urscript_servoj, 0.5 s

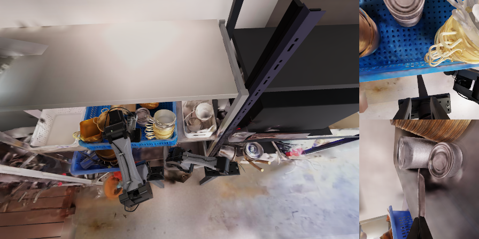R joints 72 191 67 82 49 116, 221 41 -279, 87 21 -44, -38 -25 -89, 2. L joints 17 55 70 -88 12 21, 163 249 233, 31 -10 -94, -10 -99 7, 25. Camera -148 40 1003, 46 -3 -89, -6 -100 0
servoj([1.2587, 3.3252, 1.1724, 1.4239, 0.8626, 2.0254]) # right
rq_move(250) # right
servoj([0.3048, 0.9675, 1.2153, -1.5308, 0.2076, 0.3728]) # left
rq_move(184) # left

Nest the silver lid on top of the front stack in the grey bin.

servoj([1.1822, 3.5312, 1.4211, 1.5292, 0.9875, 2.0064]) # right
rq_move(253) # right
rq_move(183) # left
